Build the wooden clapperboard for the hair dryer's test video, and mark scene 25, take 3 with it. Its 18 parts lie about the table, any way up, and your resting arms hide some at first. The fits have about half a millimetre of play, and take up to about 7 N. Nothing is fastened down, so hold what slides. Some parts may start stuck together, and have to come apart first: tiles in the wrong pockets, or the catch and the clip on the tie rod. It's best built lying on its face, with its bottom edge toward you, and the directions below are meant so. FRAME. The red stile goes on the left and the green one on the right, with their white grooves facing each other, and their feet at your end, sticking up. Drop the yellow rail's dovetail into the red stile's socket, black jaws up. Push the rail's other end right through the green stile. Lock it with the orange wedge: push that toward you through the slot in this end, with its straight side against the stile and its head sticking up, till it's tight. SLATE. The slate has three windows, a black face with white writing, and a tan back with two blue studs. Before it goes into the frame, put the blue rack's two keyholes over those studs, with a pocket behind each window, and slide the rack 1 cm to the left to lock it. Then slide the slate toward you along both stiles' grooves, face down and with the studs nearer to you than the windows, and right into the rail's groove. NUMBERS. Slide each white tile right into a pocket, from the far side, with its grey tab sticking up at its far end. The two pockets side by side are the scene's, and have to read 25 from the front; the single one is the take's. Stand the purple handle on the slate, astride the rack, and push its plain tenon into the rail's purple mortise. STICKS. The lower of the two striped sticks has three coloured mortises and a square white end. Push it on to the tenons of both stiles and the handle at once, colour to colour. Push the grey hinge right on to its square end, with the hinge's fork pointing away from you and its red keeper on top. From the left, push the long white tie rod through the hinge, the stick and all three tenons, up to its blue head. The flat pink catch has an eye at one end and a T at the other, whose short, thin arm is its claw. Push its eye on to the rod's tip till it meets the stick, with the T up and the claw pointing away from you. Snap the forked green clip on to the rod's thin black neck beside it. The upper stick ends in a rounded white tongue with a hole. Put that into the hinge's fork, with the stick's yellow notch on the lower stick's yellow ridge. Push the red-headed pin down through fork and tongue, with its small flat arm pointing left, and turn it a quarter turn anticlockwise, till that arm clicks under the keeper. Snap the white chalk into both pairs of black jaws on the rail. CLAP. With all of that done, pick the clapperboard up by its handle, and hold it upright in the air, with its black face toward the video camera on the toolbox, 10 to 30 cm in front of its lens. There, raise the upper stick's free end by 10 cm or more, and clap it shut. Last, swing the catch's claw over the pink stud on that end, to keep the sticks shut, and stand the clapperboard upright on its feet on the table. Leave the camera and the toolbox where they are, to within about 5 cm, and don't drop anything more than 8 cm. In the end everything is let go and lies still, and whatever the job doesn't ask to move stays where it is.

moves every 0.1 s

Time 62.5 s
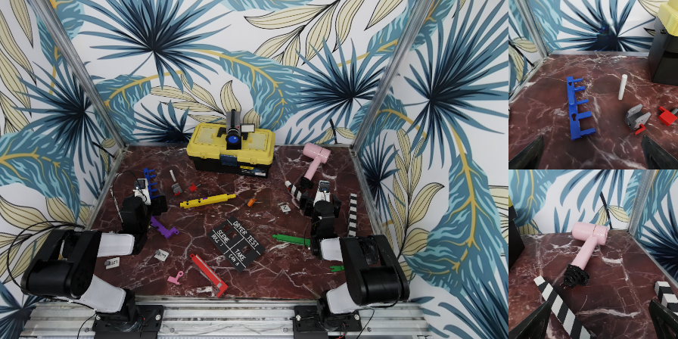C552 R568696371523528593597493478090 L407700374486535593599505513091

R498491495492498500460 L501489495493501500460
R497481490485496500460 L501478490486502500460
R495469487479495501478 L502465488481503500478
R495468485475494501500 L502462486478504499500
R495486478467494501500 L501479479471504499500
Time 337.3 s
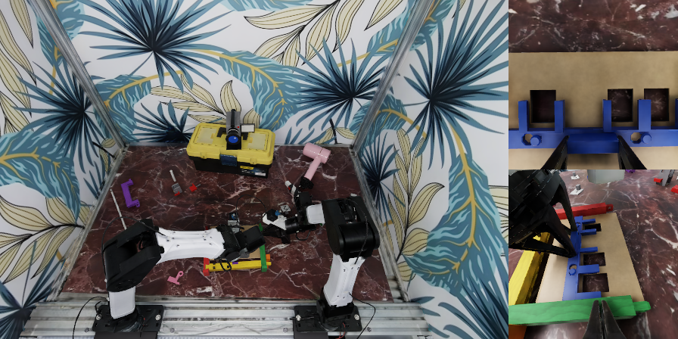C552 R513718340411545494498509600000 L489721329498591542600500504043

R507505519510503495500 L500500490
R507505520510503494500 L500500493
R507505520510503494500 L500500497
R507505520510503494500 L500500497
R507505521510503494500
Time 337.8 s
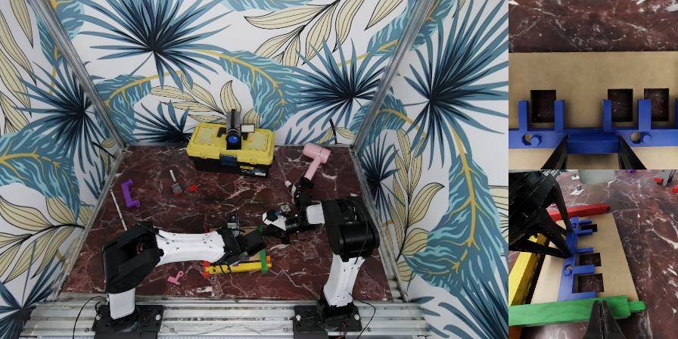C552 R513718340411545494498509600000 L489721328498591542600500505043

R507505521510503494500
R507505521510503494500
R507505521511503494500
R507505521511503494500
R507505521511503494500
R507505521511503494500
R507505521511503494500
R507505521511503494500
R507505521511503494500 L500500497
R507505521511503494500 L501500493501499501490
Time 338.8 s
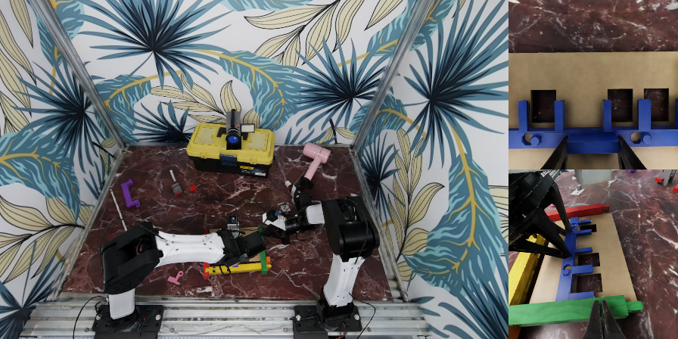C552 R513718340411545493497509600000 L489721327498590544600500505043

R507505522511503494500 L500500491
R508505522511503494500 L501500492
R508505521511503494500 L500500493
R507505521511503494500 L500500492500498500490
R507505521511503494500 L500500490
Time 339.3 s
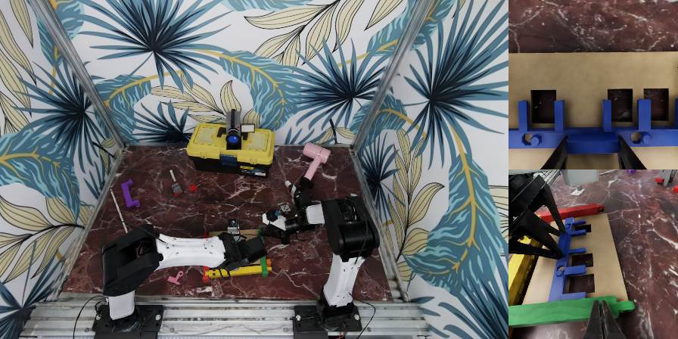C552 R513718340411545493497509600000 L489721324497590544600500506043

R507505521511503494500 L500499490
R508505521511503494500 L500500493
R507505521511503494500 L500500497
R507505521511503494500
R507505521511503494500
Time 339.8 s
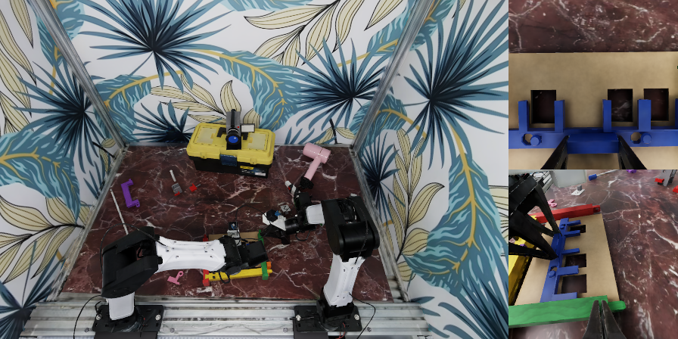C552 R512718340411545493497509600000 L489721322497590544600501507043

R508505522511503494500
R508505522511503494500
R507505521511503494500
R507505521511503494500
R507505521511503494500
R507505522511503494500
R507505521511503494500
R507505522511503494500
R508505522511503494500
R508505522511503494500 L500500497
R507505521511503494500 L500500494
R507505521510503494500 L500500492500498500490
R507505521510503494500 L500500491
R508505522511503494500 L500500489
R507505522511503494500 L500500489
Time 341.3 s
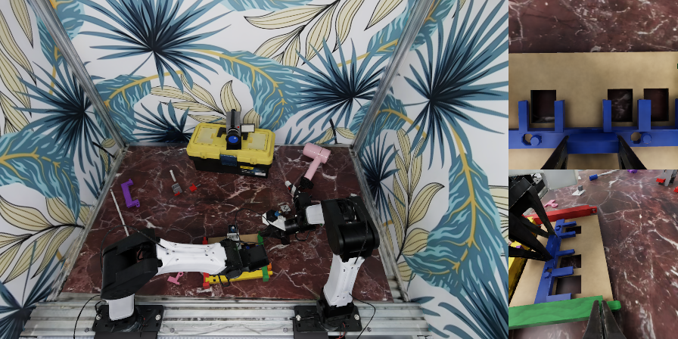C552 R512718340411545493497510599000 L489721319496590544600500509043

R507505522511503494500 L500500491
R507505522511503494500 L500500494
R507505522511503494500 L499500497
R507505522511503494500 L499500498
R507505522511503494500
